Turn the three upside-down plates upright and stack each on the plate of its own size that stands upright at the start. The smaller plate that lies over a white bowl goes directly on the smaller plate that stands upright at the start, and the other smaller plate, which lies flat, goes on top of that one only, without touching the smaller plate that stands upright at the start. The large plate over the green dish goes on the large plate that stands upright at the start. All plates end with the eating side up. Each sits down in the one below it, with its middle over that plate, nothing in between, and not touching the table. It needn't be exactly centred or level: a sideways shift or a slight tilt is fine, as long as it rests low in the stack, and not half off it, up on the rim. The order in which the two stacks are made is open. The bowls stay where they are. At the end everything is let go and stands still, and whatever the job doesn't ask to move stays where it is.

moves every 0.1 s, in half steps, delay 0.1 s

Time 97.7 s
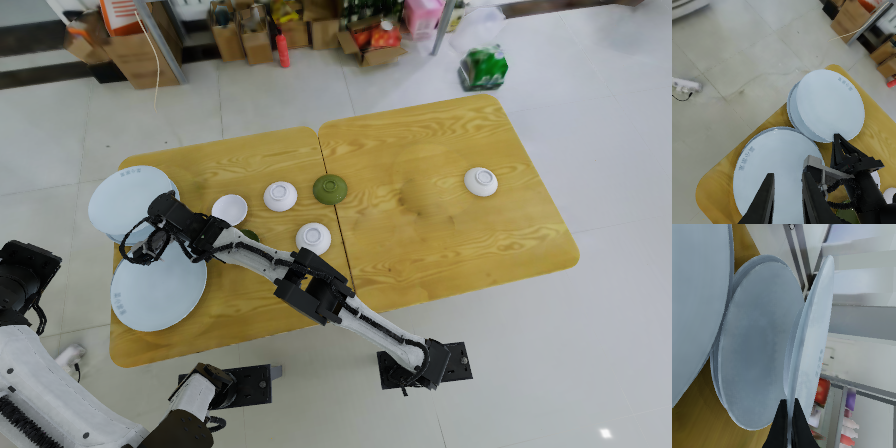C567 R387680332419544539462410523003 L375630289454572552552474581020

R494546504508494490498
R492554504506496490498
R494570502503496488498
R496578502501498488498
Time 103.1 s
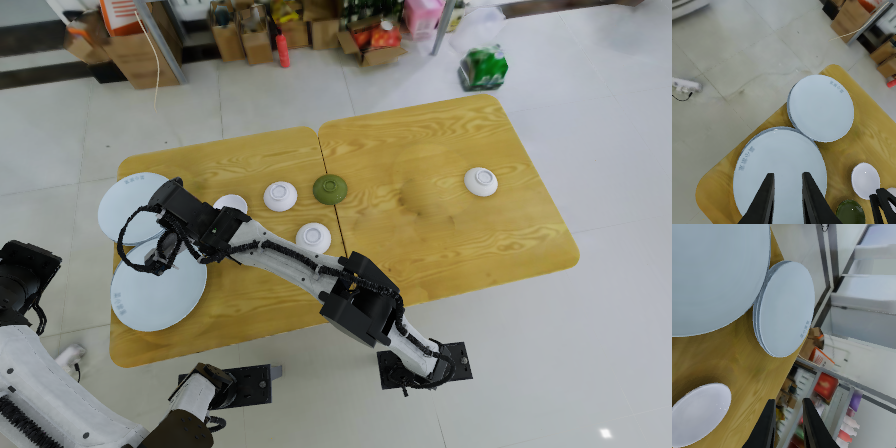C567 R411659320428560534445420524020 L375630289454572552552474581020

hold
hold
hold
hold
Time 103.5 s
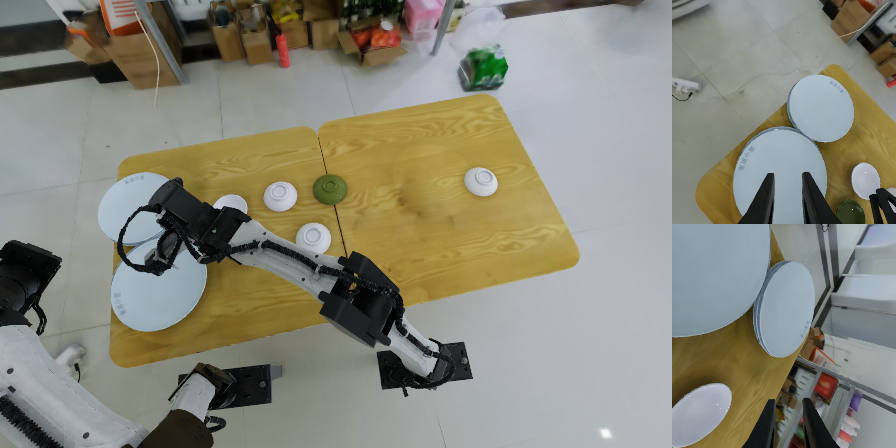C567 R411659320428560534445420524020 L375630289454572552552474581020

done
